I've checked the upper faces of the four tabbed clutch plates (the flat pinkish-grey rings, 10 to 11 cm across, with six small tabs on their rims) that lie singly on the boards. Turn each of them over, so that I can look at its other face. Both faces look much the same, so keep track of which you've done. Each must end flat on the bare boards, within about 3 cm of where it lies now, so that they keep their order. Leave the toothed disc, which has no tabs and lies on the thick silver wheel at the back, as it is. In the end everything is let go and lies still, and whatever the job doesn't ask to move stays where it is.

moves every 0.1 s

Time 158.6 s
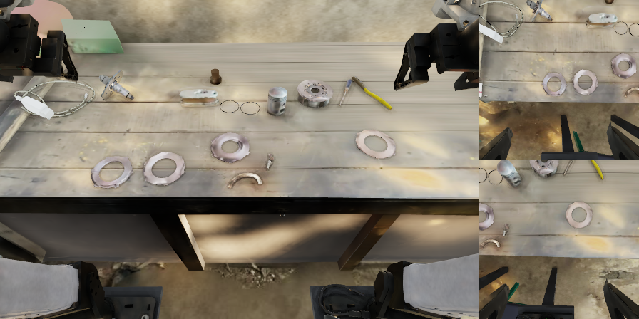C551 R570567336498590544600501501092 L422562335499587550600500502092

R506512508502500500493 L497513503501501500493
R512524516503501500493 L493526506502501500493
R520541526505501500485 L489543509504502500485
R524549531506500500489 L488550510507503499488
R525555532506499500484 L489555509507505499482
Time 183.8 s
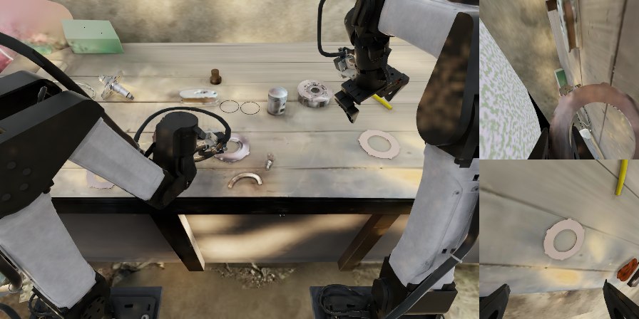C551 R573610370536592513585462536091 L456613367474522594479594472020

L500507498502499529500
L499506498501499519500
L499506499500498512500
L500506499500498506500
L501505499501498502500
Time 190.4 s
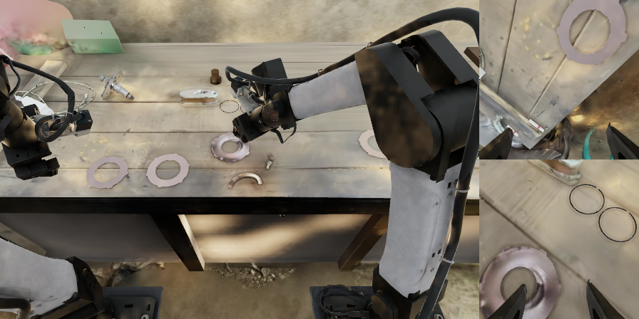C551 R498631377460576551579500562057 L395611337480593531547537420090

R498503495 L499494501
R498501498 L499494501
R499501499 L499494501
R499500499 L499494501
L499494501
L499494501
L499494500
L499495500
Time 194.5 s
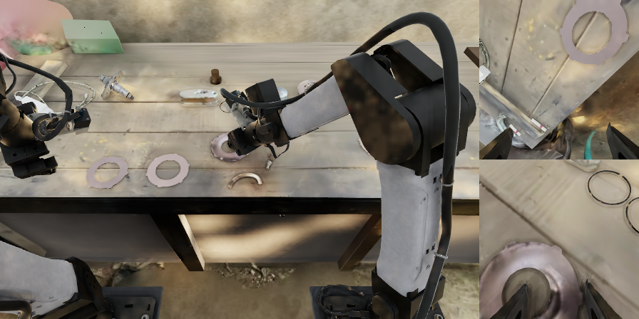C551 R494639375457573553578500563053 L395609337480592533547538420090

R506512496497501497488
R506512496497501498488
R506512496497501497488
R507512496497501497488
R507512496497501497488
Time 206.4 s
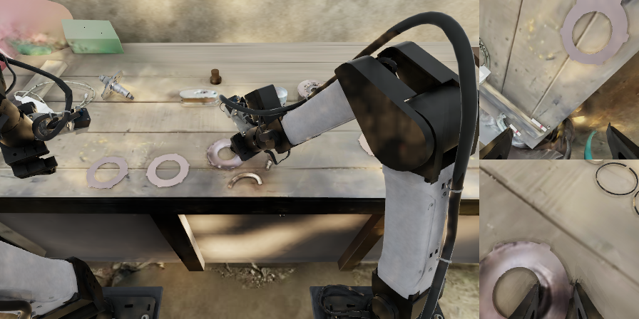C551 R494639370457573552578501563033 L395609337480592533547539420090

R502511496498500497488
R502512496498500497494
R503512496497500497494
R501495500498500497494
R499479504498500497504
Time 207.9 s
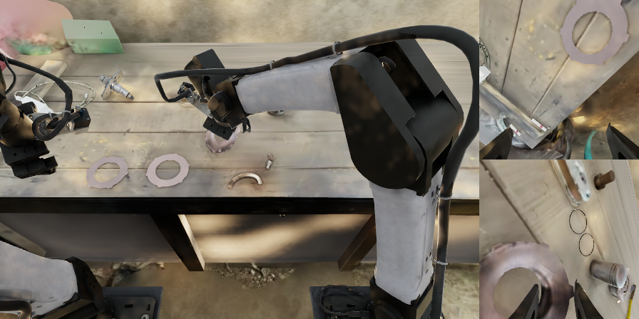C551 R488619374496574567548443566033 L395609337480592533547539420090

R494471516523493461500
R493469516524494462500
R491470516524494462500
R492473514524494461500
R493478512522494460500
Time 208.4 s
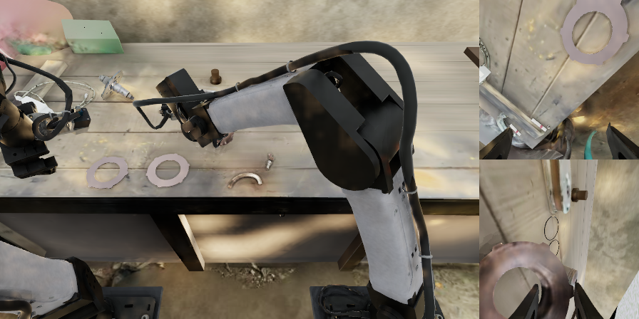C551 R483615380515548586506412548033 L395609337480592533547539420090

R496485508520495458500
R500496502516497457500
R501506498513498456500
R502508496509499461500
R502507495505500465500
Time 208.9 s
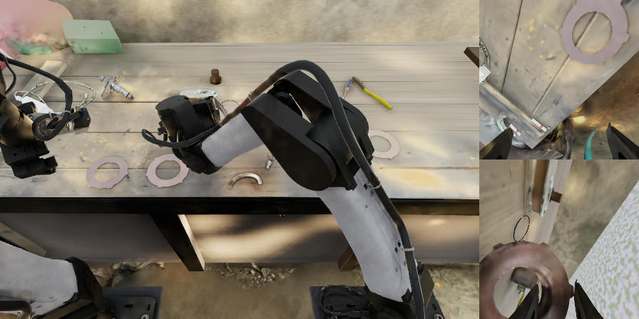C551 R480616384521518596469408523033 L395609337480592533547539420090

R502508494501501474500
R501510494500502483500
R500509494500502490500
R499508494500502495500
R499503494501502497500
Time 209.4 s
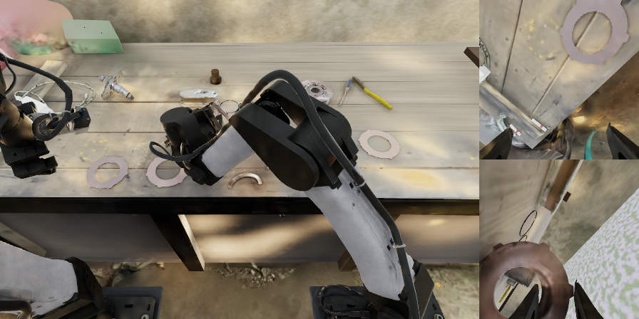C551 R481620384523514596454414523033 L395609337480592533547539420090

R499502494501502498500
R499503495
R499503495
R499503495
R499503495
R499503495
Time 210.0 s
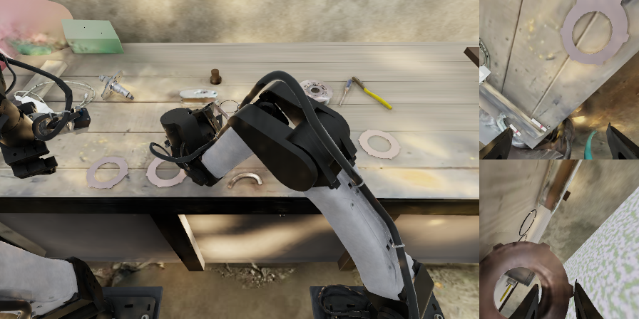C551 R481620384523513596454414523033 L395609337480592533547539420090

R499502495
R499502496
R499502497
R499502498
R499502499
R499502499
R499502499
R499502499
R499502499
R499502499
R499501499
R499502499
hold
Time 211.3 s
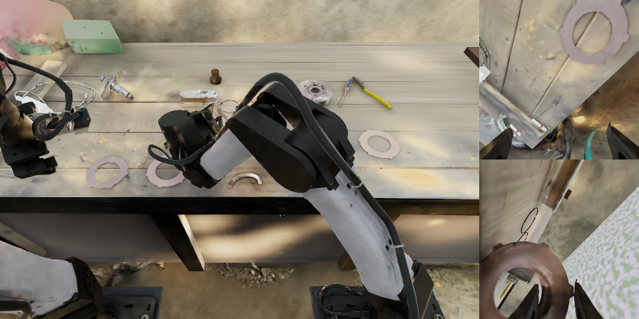C551 R481620383525512596453415523033 L395609337480592533547539420090

hold
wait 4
R499501500499499500520
R499501500499499500520
R499499500500500500512
R500491502
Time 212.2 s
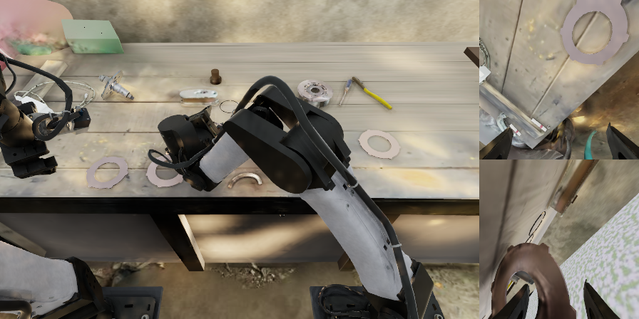C551 R480624382525514596451417525051 L395609337480592533547539420090

R500488502502500503500
R500487502502500503500
R505480497504504510512
R510473492505508518512
R511470491507512524514
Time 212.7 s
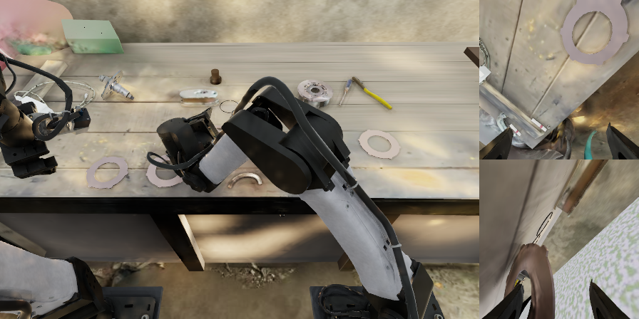C551 R482626380528517595454416528065 L395609337480592533547539420090

R510463493511514530509
R509462494514516534505
R507463495515516536500
R506465493516516538500
R505466492518516540500
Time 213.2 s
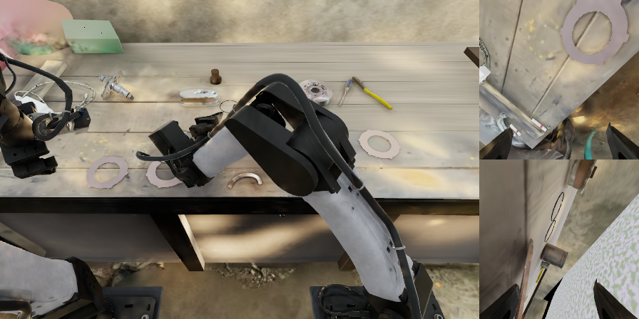C551 R487628376540521589475409533071 L395609337480592533547539420090

R500470494513513536500
R495473497509509532500
R490477501504506530500
R488480504500505528500
R488482507493505528500
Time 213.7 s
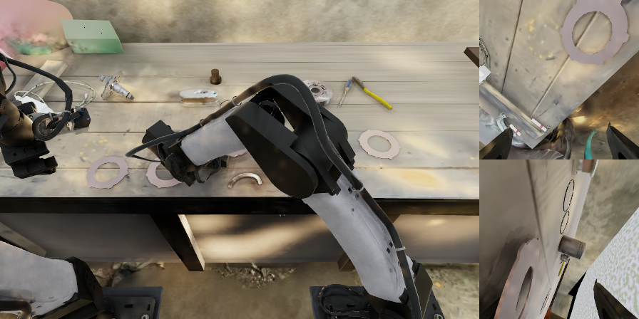C551 R489629371545535582498408540072 L395609337480592533547539420090

R490485509488505528500
R491491510484505529500
R492497511481505528500
R493500510478505527500
R492502508476504526500
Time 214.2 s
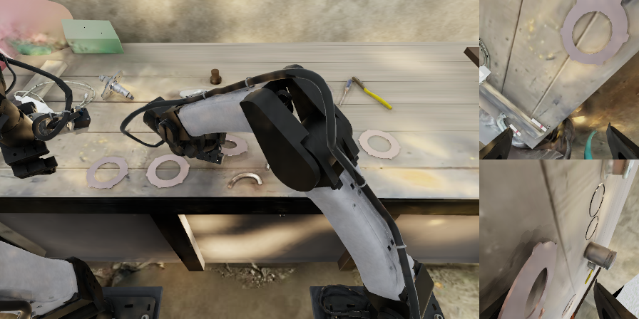C551 R488632370538566565519425564072 L395609337480592533547539420090

R486503496476504524500
R481502484476503523500
R473498473479503522500
R470498465481503520500
R472484470486503517500
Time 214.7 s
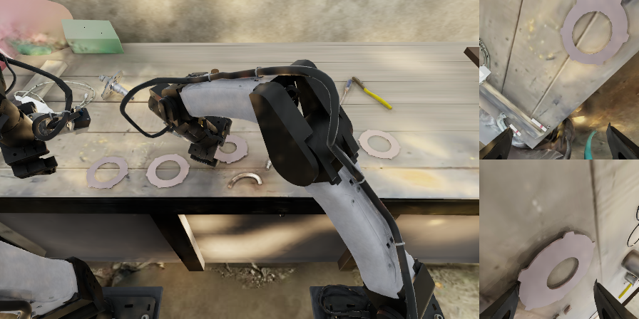C551 R484636362528587540533452581072 L395609337480592533547539420090

R474470476490502514500
R478453487495502512514
R483441497500503511514
R486440501503503510513
R488443501504502509507
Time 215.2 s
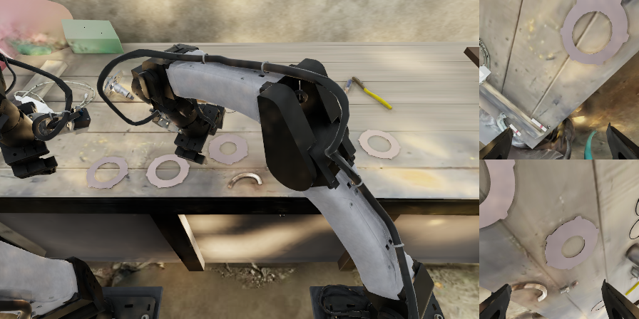C551 R480622355524592532536462585089 L395609337480592533547539420090

R489452501504502508500
R490460501503502507500
R493474502503502506500
R494483503502502506500
R496486502502501505500
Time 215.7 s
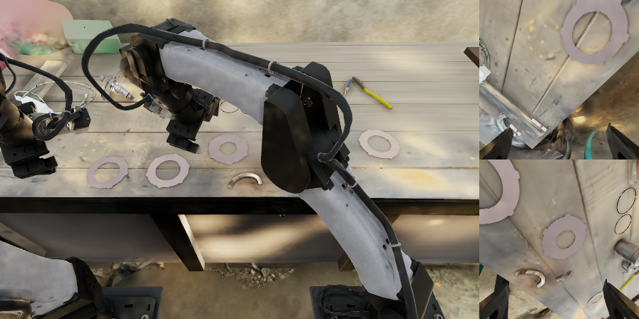C551 R478613355522592533537461584091 L395609337480592533547539420090

R496486502502501505500
R497486502502501505500
R497486502502501505500
R497486502502501505500
R498486502502501505500
R498486502502501505500
R498486501501501505500
R498486501501501505500
R498486501502501505500
R498486502502501505500
R499486501502501504500
R499486501502501504500
R499486501502501504500
R499486501502501504500
R499486501502501504500
R499486501502501504500
R499486501502501504500
R499486502502501504500
R499487502502501504500
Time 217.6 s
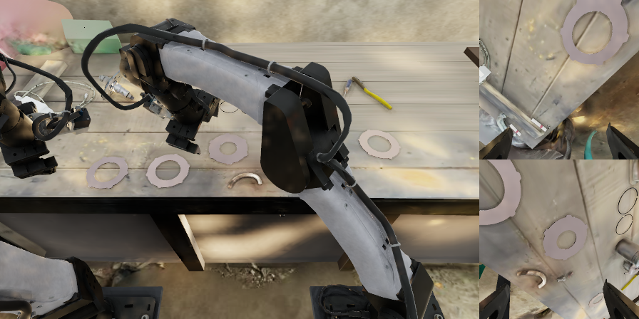C551 R477614354521592532538462584091 L395609337480592533547539420090

R499487502502501504500
R500487502502501503500
R500487502502500503500
R500488502502500503500
R500488502502500503500
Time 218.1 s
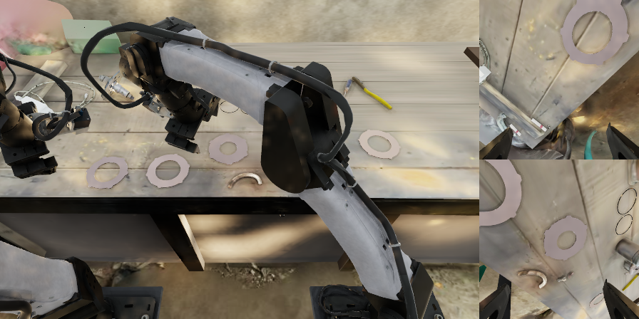C551 R477613354521592532539462584091 L395609337480592533547539420090

R500489502
R501490502
R501491502
R501491502
R501492502
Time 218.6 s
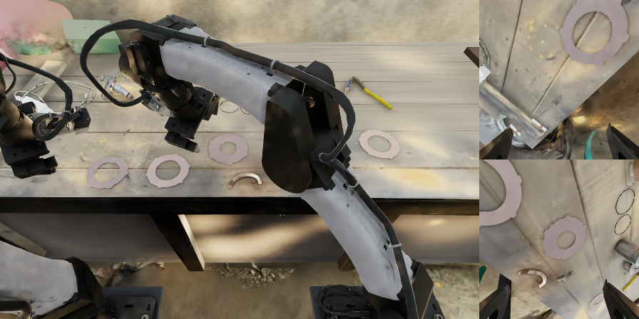C551 R477612354520592533539462584091 L395609337480592533547539420090

R501493502
R501493502
R501494502
R501497501
hold
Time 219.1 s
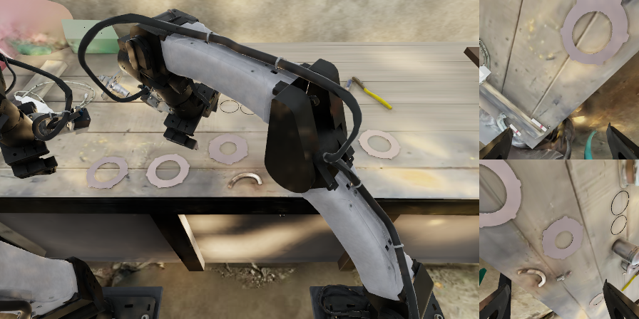C551 R477610355518592534540462583091 L395609337480592533547539420090

hold
hold
hold
hold
hold
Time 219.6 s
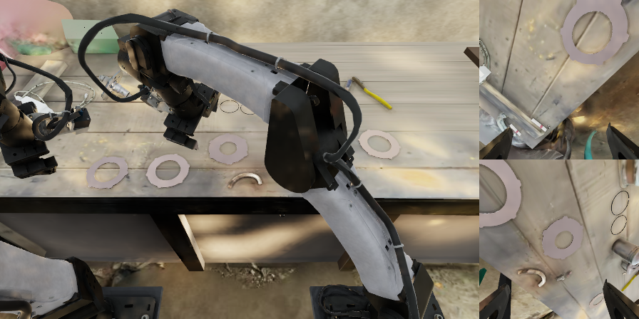C551 R477610355518592534540462583091 L395609337480592533547539420090

hold
hold
hold
hold
hold
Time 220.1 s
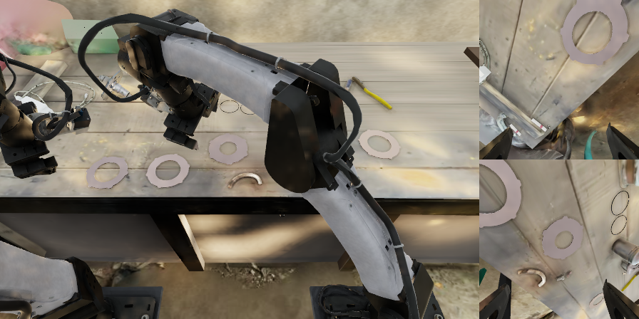C551 R477610355518592534540462583091 L395609337480592533547539420090

hold
hold
hold
hold
hold
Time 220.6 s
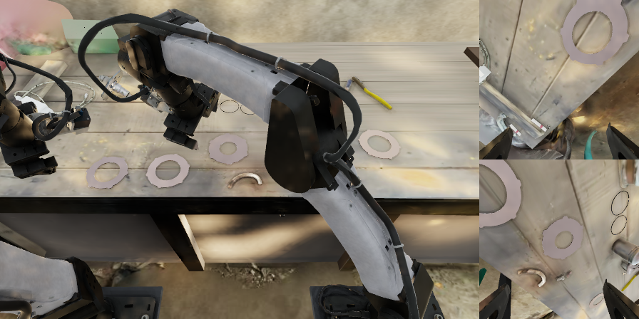C551 R477610355518592534540462583091 L395609337480592533547539420090

done
